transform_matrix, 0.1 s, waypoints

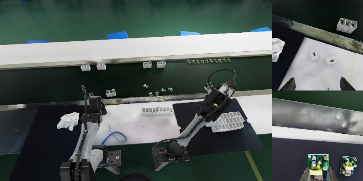R 335 -545 67, 32 -2 -95, 13 -99 7, 25. L 269 232 178, 62 22 -75, 33 -94 -1, 66. Camera -157 8 984, 56 -3 -83, -7 -100 -1
right matrix: 0.938 0.134 0.318 0.335 0.150 -0.988 -0.024 -0.545 0.312 0.070 -0.948 0.067; gripper: 0.025
left matrix: 0.711 0.332 0.619 0.269 0.246 -0.943 0.224 0.232 0.659 -0.007 -0.752 0.178; gripper: 0.066

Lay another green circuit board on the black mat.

right matrix: 0.931 0.161 0.327 0.322 0.167 -0.986 0.011 -0.550 0.324 0.044 -0.945 0.053; gripper: 0.000
left matrix: 0.710 0.334 0.620 0.270 0.246 -0.942 0.226 0.231 0.660 -0.008 -0.751 0.178; gripper: 0.067
